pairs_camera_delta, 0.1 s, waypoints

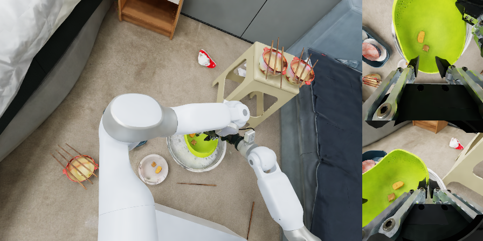R 180 24 932, -49 -44 75, 87 -32 38, 9. L 96 80 851, -24 33 91, 92 38 11, 42. Camera 1025, 26 -36 -90

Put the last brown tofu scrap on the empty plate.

R: position x=-1 y=+0 z=+0 rotation rx=+0.1 ry=+0.0 rz=+0.4 grip=-9 | L: position x=-16 y=+23 z=+58 rotation rx=-0.3 ry=-0.4 rz=+0.0 grip=+1
